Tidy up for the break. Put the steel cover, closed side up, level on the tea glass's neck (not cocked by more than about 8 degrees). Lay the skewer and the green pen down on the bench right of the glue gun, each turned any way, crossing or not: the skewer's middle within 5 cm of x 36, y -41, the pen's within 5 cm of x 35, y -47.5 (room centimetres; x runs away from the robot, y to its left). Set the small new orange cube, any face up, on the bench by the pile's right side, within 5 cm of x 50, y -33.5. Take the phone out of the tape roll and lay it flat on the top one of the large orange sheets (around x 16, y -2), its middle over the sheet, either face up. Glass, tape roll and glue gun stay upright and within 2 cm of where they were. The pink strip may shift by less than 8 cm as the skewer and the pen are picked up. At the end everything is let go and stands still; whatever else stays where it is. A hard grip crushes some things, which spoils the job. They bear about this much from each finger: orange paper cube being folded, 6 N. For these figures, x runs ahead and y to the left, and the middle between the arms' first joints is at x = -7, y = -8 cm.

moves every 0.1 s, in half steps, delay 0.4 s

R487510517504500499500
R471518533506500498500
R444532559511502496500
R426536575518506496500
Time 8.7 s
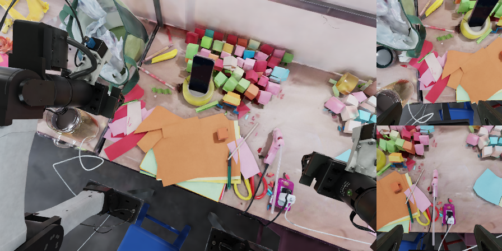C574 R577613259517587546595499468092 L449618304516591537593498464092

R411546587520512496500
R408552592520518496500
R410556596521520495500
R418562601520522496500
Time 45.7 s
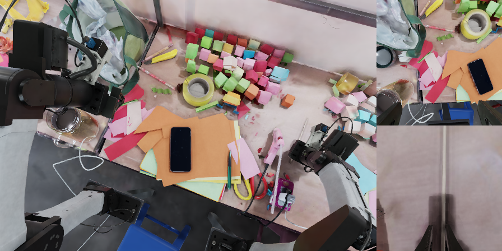C574 R601688280510593535588508453017 L449618304516591537593498464092

R472336503508486487518
R430366494504478488518
R385414486496470489509
R369444487494464489500
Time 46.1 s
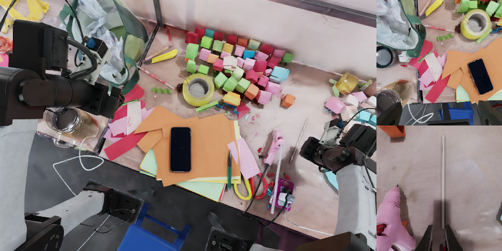C574 R601669279510594534588508452017 L449618304516591537593498464092

R360468478490464491500
R357490464484468495500
R359498463484472495500
R361502462484474497500
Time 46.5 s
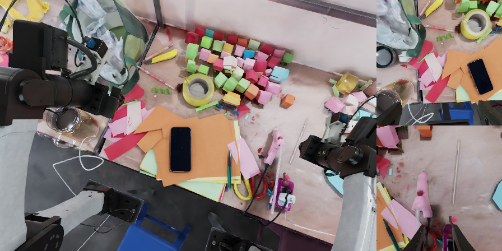C574 R587651276508594533592506462035 L449618304516591537593498464092

R373534462489482497500
R388566462491488497500
R423594465495498497500
R450604470
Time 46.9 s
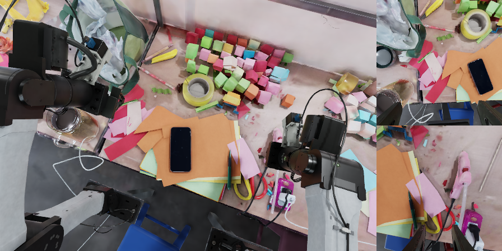C574 R561650270502597525599502484035 L449618304516591537593498464092

R473586477499508498500
R482564483499506498500
R491530497
R496508501
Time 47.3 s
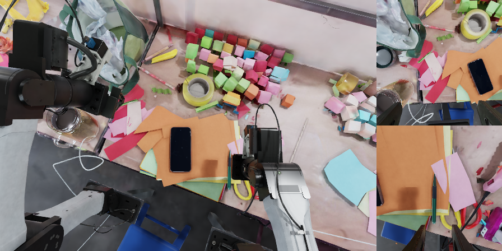C574 R542663263500598520600501495035 L449618304516591537593498464092

R499496509
R499494509
R499494509
R499494509
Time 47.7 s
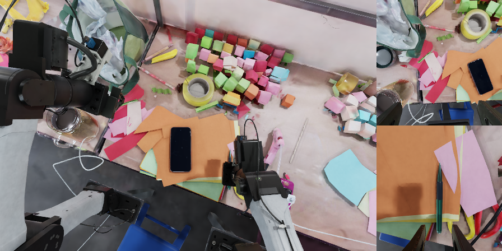C574 R539674259501598518600500493035 L449618304516591537593498464092

R499494509
R500496506
R500496506
R499496504
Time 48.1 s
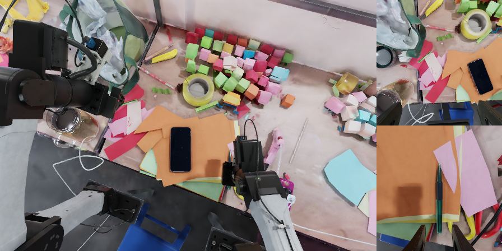C574 R539674259501598518600500492035 L449618304516591537593498464092

R499496504
R499496504
R499496504
R499496504
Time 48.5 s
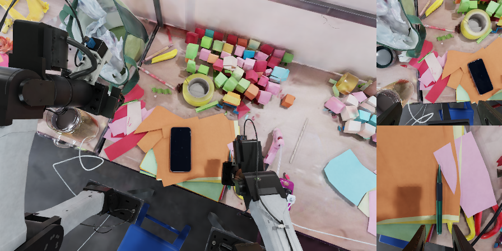C574 R539674260502598519600500492035 L449618304516591537593498464092

R499496504
R499496504
R499496504
R499496504
R499496504
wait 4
R501520502
R502538506
R503556501
R504570482487500498500
R506570473485500499500
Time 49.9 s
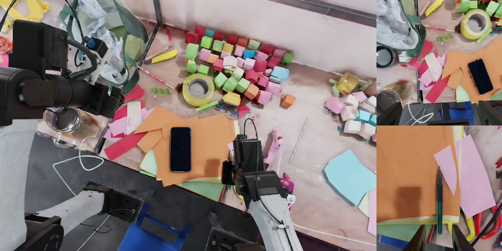C574 R539673261502598521600500492035 L449618304516591537593498464092

R506556475487500498500
R506550475487500498500
R506548475487500498500
R506548475487500498500
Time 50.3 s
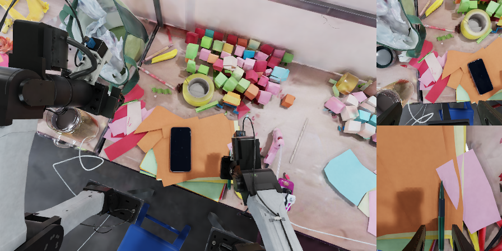C574 R538677266501597526600501492035 L449618304516591537593498464092

R508548472487500498500
R508548472487500498500
R508548472487500498500
R508542472487500498500
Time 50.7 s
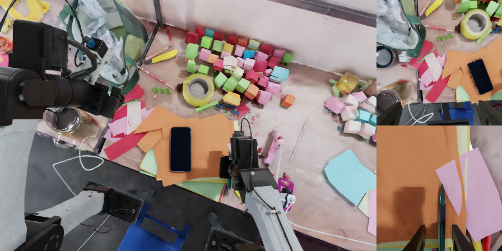C574 R538681266501597525600501492035 L449618304516591537593498464092

R507536470487500498500
R507532470489500497500
R507530470489500497500
R507530470487500498500
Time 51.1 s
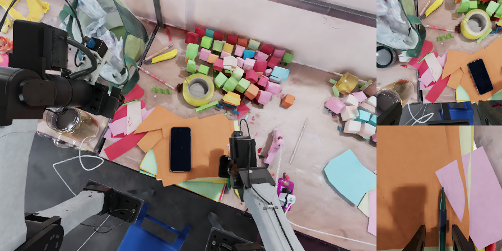C574 R538684267501597525600501492035 L449618304516591537593498464092

R507530470487500498500
R506524475489500499500
R503514484
R502504493
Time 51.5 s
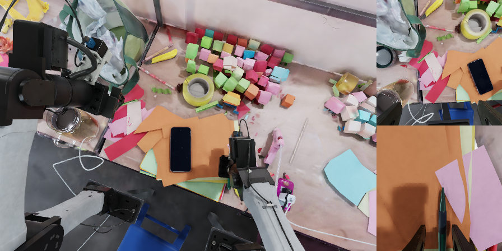C574 R538684267502597525600500492035 L449618304516591537593498464092

R503504495
R503504495
R503504495
R501504496
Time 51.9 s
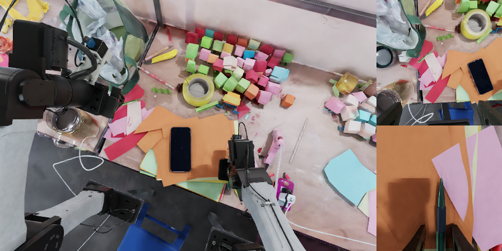C574 R539687264502598521600500492035 L449618304516591537593498464092

R501502496
R501502496
hold
R499502496
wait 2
R499502498500500500464
R499502498500500500464
R501502497499500498488
R499502498500500500490
R497502499500500500490
R499502498500500500490
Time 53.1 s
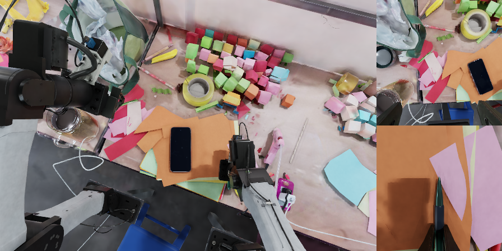C574 R539687264502598520600499492011 L449618304516591537593498464092

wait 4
R499482498
R499462498
R501430508
R503400533513500500490
R505354566530500501490
R510320581539500502490
R531308585539502502490
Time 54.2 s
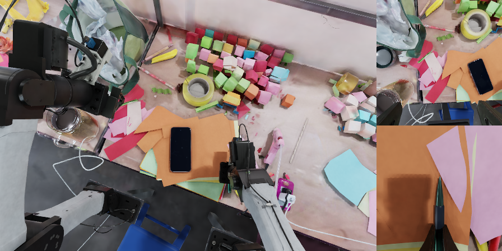C574 R539687259503599514600498492010 L449618304516591537593498464092

R551310582536504501490
R592352573528508501490
R623394566522510501490
R647442554511512501490
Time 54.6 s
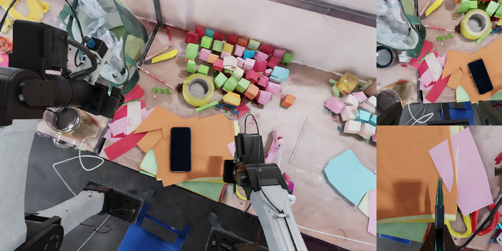C574 R541670261503599514600498491010 L449618304516591537593498464092

R651466548505510503490
R653470548504508501490
R656468551506508500490
R658468550508508499490
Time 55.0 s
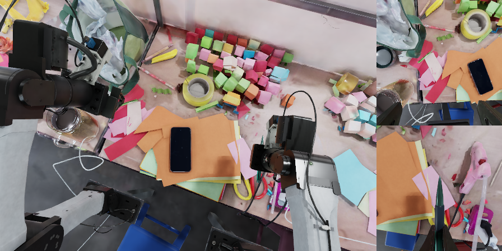C574 R559652269506598521598499480010 L449618304516591537593498464092

R662470549508510497490
R651494548508508497490
R640518548507508496490
R604552541507504496490
